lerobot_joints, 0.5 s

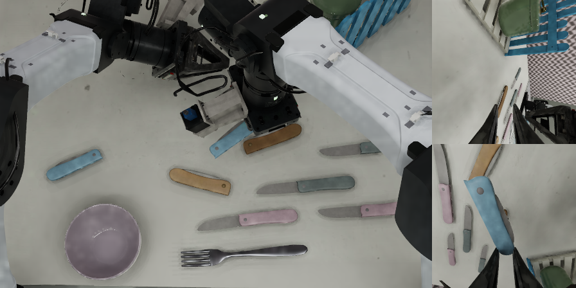R joints 39 117 100 -74 1 -71, 297 -58 97, -1 -1 -100, 93 37 -1, 20. L joints -20 123 81 -15 58 -26, 395 4 80, -2 -90 -44, -20 -43 88, 21. Camera -2 -3 853, 32 1 -95, 1 -100 -1
{"right_j1.pos": 38.9, "right_j2.pos": 116.6, "right_j3.pos": 99.8, "right_j4.pos": -73.9, "right_j5.pos": 0.6, "right_j6.pos": -71.2, "right_grip.pos": 21, "left_j1.pos": -20.2, "left_j2.pos": 122.7, "left_j3.pos": 80.7, "left_j4.pos": -15.0, "left_j5.pos": 57.7, "left_j6.pos": -26.4, "left_grip.pos": 23}

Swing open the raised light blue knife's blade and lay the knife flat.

{"right_j1.pos": 33.7, "right_j2.pos": 100.2, "right_j3.pos": 88.4, "right_j4.pos": -73.0, "right_j5.pos": 1.0, "right_j6.pos": -91.1, "right_grip.pos": 0, "left_j1.pos": -26.3, "left_j2.pos": 115.8, "left_j3.pos": 72.6, "left_j4.pos": -1.4, "left_j5.pos": 65.1, "left_j6.pos": -38.1, "left_grip.pos": 22}
